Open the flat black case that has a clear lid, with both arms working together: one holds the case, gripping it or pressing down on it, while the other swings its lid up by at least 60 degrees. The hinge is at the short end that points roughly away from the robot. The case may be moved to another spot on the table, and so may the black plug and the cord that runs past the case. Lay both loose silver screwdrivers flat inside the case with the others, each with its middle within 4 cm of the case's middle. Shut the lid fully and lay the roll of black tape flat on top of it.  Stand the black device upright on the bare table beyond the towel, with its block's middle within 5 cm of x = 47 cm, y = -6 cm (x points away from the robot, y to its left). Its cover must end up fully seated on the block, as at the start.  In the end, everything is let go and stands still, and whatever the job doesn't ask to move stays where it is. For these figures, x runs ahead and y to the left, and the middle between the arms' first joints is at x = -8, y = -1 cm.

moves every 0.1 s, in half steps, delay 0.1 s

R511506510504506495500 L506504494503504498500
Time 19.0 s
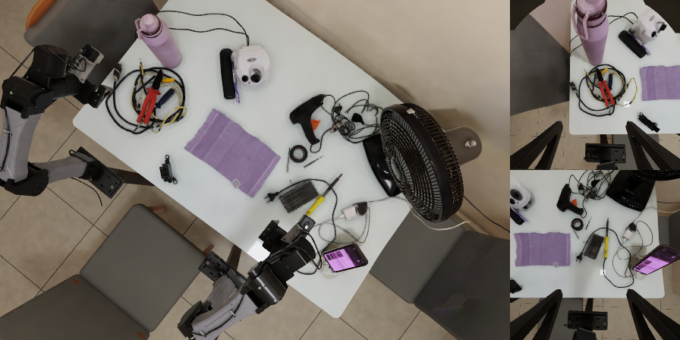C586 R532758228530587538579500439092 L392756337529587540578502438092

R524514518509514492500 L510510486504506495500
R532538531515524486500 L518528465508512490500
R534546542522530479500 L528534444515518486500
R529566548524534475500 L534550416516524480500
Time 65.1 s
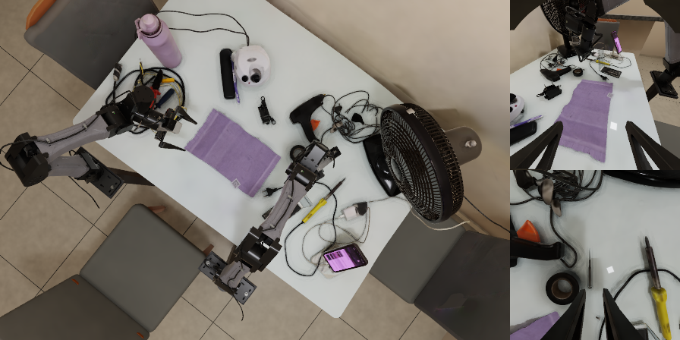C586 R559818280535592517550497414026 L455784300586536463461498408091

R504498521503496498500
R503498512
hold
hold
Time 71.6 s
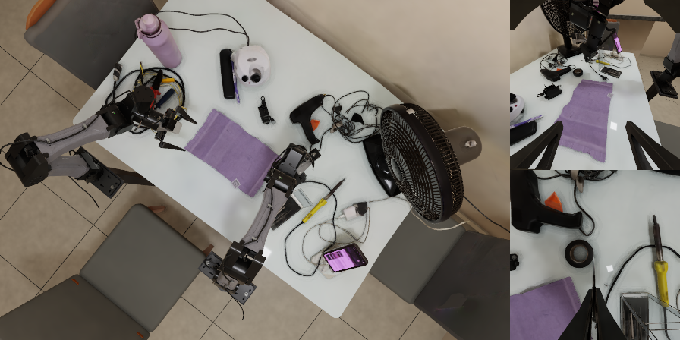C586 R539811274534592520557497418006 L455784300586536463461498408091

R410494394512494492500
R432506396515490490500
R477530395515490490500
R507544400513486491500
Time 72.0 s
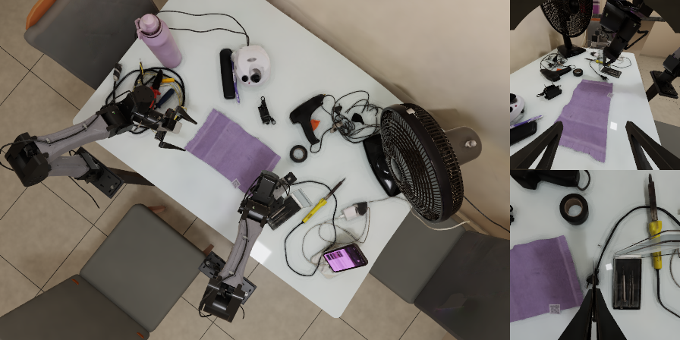C586 R522811255534591523561498421006 L455784300586536463461498408091

R545552416513486494500
R570556424511490495500
R567552445509494496500
R554548458508498495500
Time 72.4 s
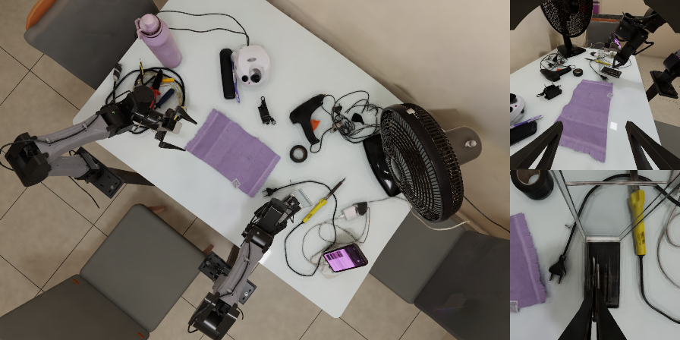C586 R528821237534591523560498420006 L455784300586536463461498408091

R528540477506498498500
R506540484501498502500
R496532491
R496522491
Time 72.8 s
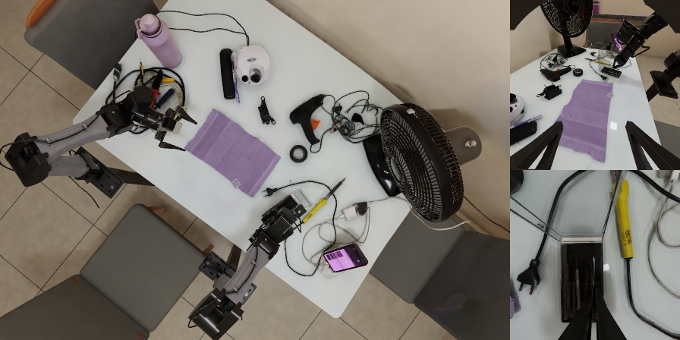C586 R533826232535591523559497419006 L455784300586536463461498408091

R498516494
R498514494
R499518496
R502520499504498499500
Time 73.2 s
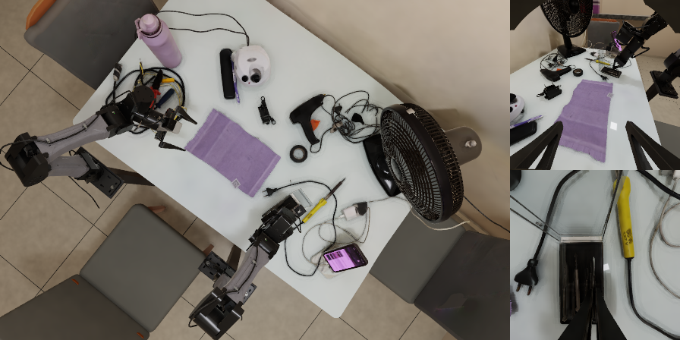C586 R533827232535591523559497420006 L455784300586536463461498408091

R498524497503498501500
R496526493501498502500
R497520495
R497514495
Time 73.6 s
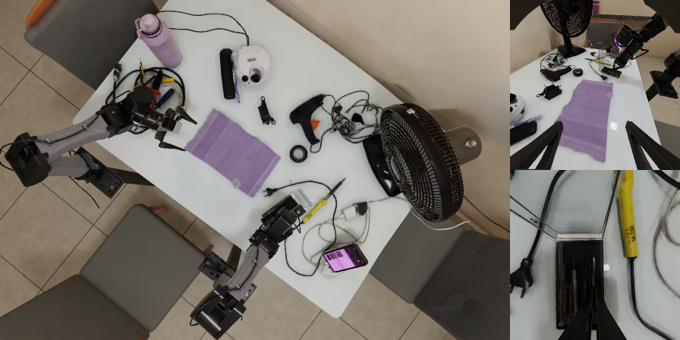C586 R532829232535591523560498420006 L455784300586536463461498408091

R498510497501498502514
R498508497501498502509
R497508495
R497510495
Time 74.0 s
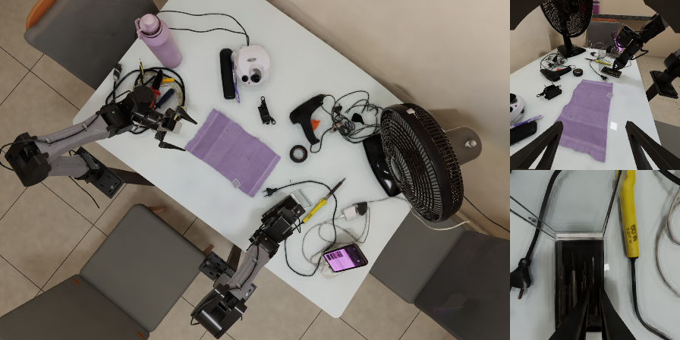C586 R533830232535591523560498420016 L455784300586536463461498408091

R497508495
R498506497
R496504498
R489498490496500505500
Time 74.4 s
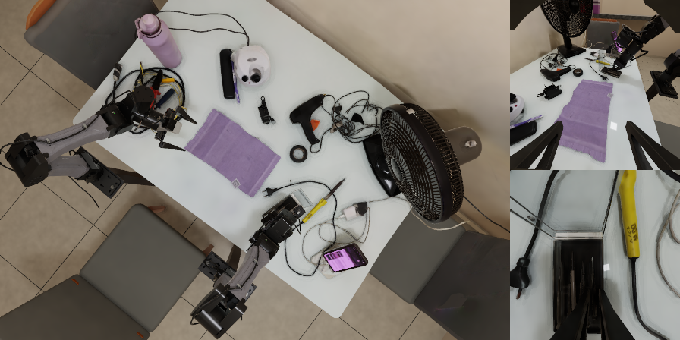C586 R533830232535591524560498420015 L455784300586536463461498408091

R482492483491502508500
R470464476489504509500
R459436474488508510500
R457398485488506510495
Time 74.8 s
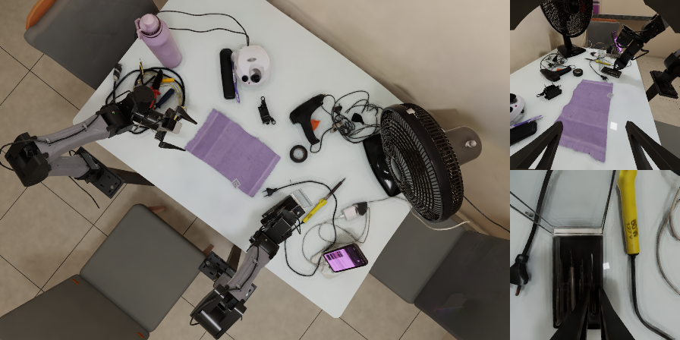C586 R531830230532592522560498420015 L455784300586536463461498408091

R461370506490502507495
R480364518490500507495
R494374516488500510495
R513400516492504505495
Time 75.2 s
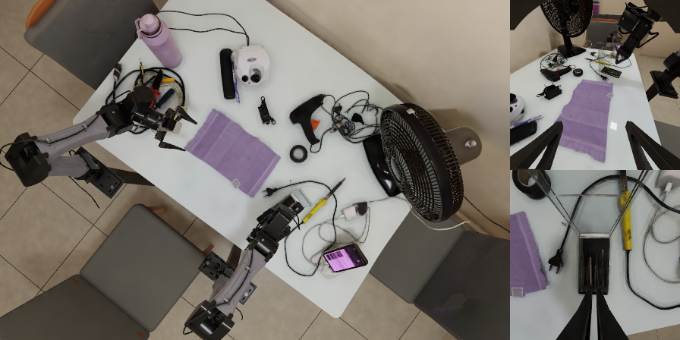C586 R528811235529593522562499421006 L455784300586536463461498408091

R521426522497504502500
R509464506495504503500
R501478497495504503500
R496484493
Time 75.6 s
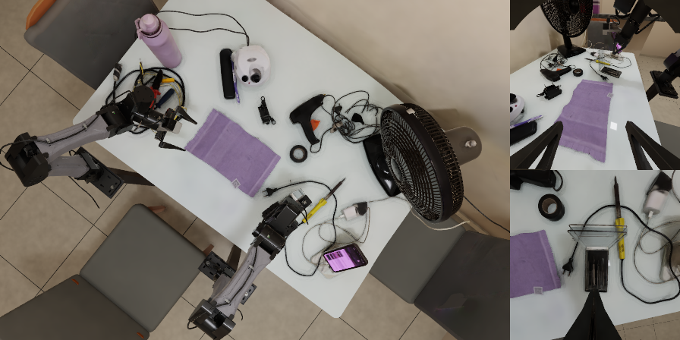C586 R532801239529593522562499421000 L455784300586536463461498408091

R497484495
R499482498
R500482500
R500484500
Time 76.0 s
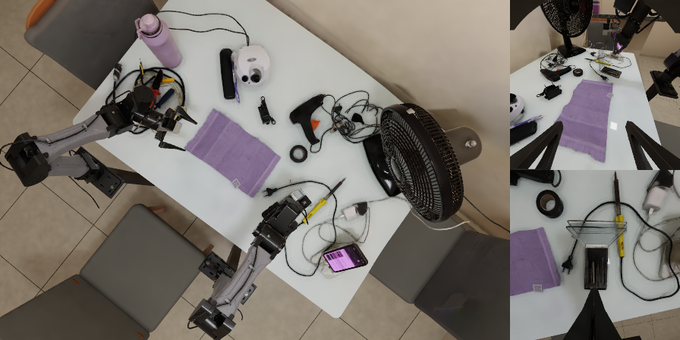C586 R531800239528594521562499421000 L455784300586536463461498408091

R501492497
R499498496
hold
hold
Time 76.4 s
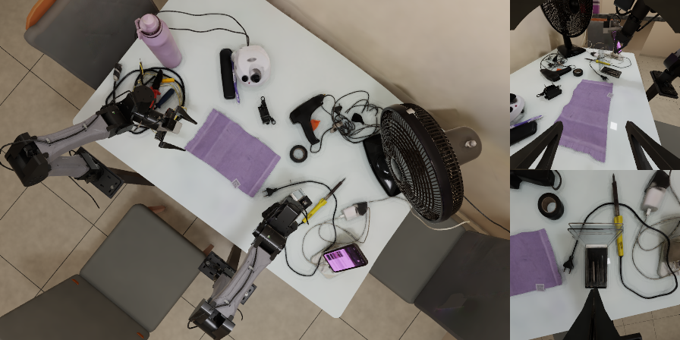C586 R531799238528594520561499420000 L455784300586536463461498408091

hold
hold
hold
hold
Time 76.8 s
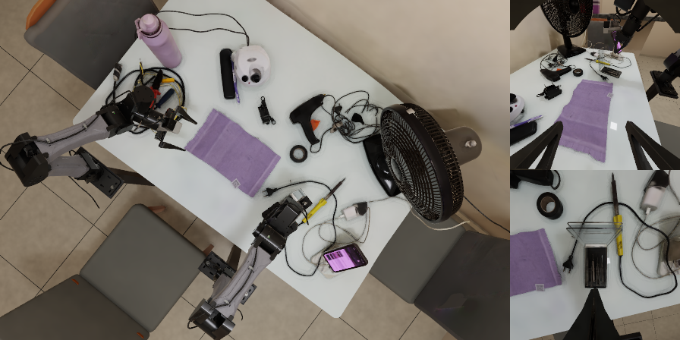C586 R531799238528594520560499420000 L455784300586536463461498408091

hold
hold
R501496502494498506500
R503492501488496515500
R519480511481496522500
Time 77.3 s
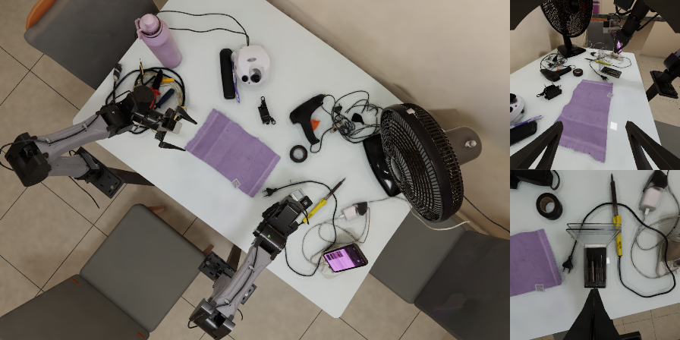C586 R532798239528594519560498420000 L455784300586536463461498408091

R527474516476496530500
R542476528479496530500
R548482533481496529500
R550498537484494527500
